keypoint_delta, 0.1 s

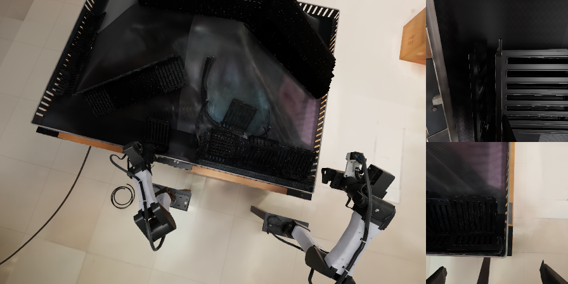R 483 819 50, 9 88 46, 98 1 -21, 92. L -316 1049 202, 1 79 61, 18 -60 78, 4. Camera 1134, 0 98 21, 100 0 0

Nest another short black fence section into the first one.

R500500500 L501504502505503497507498504
